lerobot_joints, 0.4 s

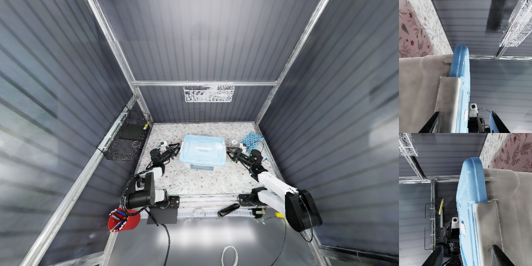R joints 10 59 17 30 -37 82, 288 -146 196, 66 73 -17, -11 -12 -99, 49. L joints 8 78 19 52 52 -84, 334 218 190, 71 -70 -7, 5 -5 100, 49. Camera -121 68 902, 63 -1 -77, -2 -100 0
{"right_j1.pos": 10.3, "right_j2.pos": 59.1, "right_j3.pos": 16.7, "right_j4.pos": 30.2, "right_j5.pos": -37.1, "right_j6.pos": 82.0, "right_grip.pos": 52, "left_j1.pos": 8.3, "left_j2.pos": 77.9, "left_j3.pos": 18.9, "left_j4.pos": 51.8, "left_j5.pos": 52.5, "left_j6.pos": -84.4, "left_grip.pos": 53}

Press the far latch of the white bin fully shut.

{"right_j1.pos": 12.7, "right_j2.pos": 59.6, "right_j3.pos": 17.2, "right_j4.pos": 29.8, "right_j5.pos": -34.7, "right_j6.pos": 82.6, "right_grip.pos": 52, "left_j1.pos": 6.7, "left_j2.pos": 76.6, "left_j3.pos": 18.9, "left_j4.pos": 50.5, "left_j5.pos": 51.1, "left_j6.pos": -84.5, "left_grip.pos": 52}
